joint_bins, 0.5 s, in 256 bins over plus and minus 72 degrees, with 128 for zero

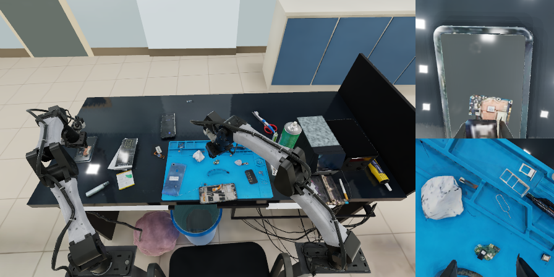R joints 44 150 146 -68 2 12, 417 -5 63, 25 21 -95, 53 -84 -4, 50. L joints 28 152 144 -70 4 23, 496 645 29, 22 4 -98, 7 -100 -2, 25. Camera -126 17 821, 64 1 -77, -1 -100 -2

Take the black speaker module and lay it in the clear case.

128 127 126 129 128 128 142 128 128 128 128 128 128 62
